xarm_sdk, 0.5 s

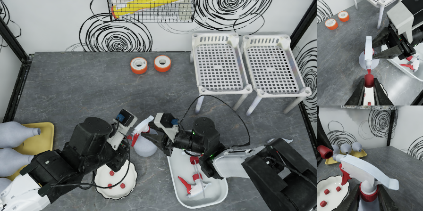R 319 29 149, 31 94 -11, 95 -31 -2, 31. L 261 83 208, 56 -45 -70, -63 -77 -1, 16. Camera 6 1 845, 50 -1 -87, -2 -100 0
right.set_servo_cartesian([319.3, 28.8, 148.6, -169.7, -83.4, 61.5])
right.set_gripper_position(296)
left.set_servo_cartesian([261.4, 83.1, 207.8, -178.9, -45.7, -40.0])
left.set_gripper_position(149)

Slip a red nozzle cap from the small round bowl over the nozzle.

right.set_servo_cartesian([318.7, 29.0, 148.5, -169.2, -83.3, 61.2])
right.set_gripper_position(238)
left.set_servo_cartesian([268.4, 77.8, 212.5, -179.9, -44.9, -39.3])
left.set_gripper_position(87)
